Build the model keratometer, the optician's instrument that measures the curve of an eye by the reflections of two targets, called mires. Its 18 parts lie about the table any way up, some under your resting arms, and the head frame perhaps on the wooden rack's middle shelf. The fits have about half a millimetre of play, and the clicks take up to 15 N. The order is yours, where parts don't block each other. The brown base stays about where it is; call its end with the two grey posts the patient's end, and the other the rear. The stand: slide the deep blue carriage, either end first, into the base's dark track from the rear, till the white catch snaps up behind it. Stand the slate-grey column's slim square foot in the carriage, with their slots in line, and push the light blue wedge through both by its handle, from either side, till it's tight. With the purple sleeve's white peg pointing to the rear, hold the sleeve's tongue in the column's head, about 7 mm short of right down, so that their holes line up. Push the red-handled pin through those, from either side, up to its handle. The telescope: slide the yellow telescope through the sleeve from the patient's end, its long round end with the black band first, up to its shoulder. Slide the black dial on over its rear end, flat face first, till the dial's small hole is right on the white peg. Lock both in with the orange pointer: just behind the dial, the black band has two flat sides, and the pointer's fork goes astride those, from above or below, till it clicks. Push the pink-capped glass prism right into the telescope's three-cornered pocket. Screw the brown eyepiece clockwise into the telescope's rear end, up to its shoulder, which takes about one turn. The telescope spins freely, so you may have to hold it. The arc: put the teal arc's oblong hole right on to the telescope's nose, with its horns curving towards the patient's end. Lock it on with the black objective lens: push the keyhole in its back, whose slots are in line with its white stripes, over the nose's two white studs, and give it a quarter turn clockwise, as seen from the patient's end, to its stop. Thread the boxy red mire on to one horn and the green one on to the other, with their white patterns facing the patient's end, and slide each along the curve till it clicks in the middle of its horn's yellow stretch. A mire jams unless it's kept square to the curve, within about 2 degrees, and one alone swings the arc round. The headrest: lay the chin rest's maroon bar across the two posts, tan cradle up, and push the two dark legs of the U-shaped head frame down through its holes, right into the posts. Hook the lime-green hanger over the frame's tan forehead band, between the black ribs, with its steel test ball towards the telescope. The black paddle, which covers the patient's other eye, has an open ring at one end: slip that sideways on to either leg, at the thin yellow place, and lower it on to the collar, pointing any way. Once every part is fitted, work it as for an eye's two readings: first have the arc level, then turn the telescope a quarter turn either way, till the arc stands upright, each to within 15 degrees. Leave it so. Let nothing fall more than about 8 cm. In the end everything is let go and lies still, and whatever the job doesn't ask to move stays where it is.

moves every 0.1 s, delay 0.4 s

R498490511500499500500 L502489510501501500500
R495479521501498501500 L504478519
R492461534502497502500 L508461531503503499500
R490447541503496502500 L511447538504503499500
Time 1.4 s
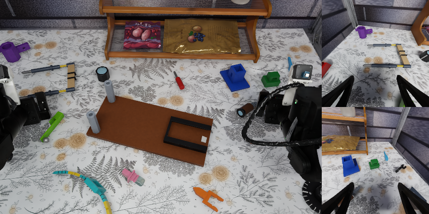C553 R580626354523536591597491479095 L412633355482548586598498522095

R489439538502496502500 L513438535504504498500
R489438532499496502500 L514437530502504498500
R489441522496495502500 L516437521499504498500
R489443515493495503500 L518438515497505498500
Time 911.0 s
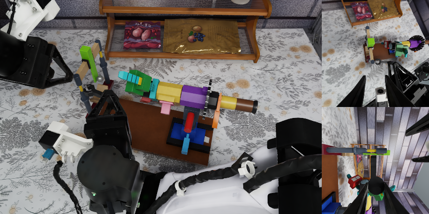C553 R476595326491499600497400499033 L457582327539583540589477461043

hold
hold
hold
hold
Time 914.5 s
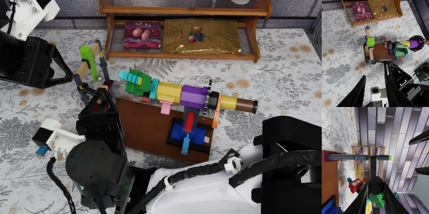C553 R473596328491500600497400499033 L457582327539583540589477461043

hold
hold
hold
hold
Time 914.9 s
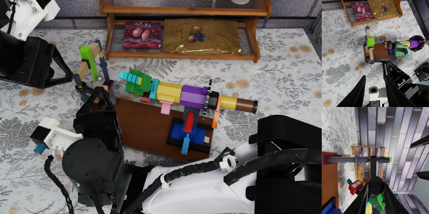C553 R471596329491500600496400499033 L457582327539583540589477461043

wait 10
R500502500499500501490
R500504500
R500505500
R500505500
R500506500
R501506500
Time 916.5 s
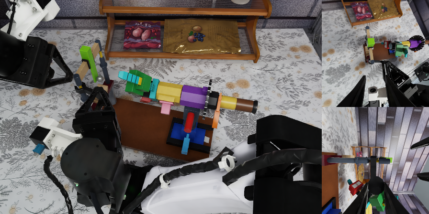C553 R471596329491500600496400500033 L457582327539583540589477461043

R501506500
R502506500
R502505500
R502503499
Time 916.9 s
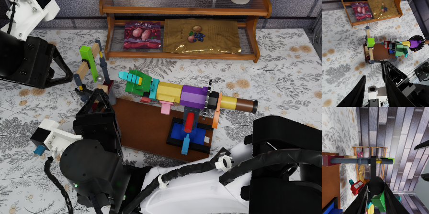C553 R471598329491501600496400500033 L457582327539583540589477461043

R503502500
R503502499
R503502499
R503502500
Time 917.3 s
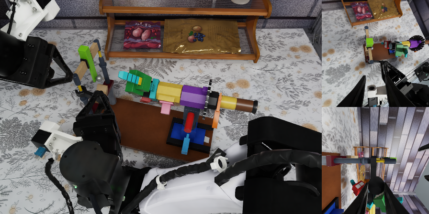C553 R471599329491501600496400501033 L457582327539583540589477461043

R503502500
R502503500
R501502500
hold
hold
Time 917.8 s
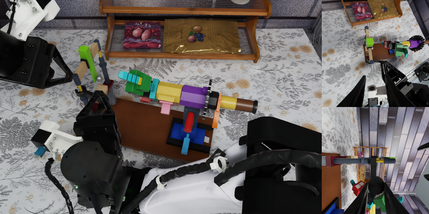C553 R471599329491501600497400500033 L457582327539583540589477461043

hold
hold
hold
hold
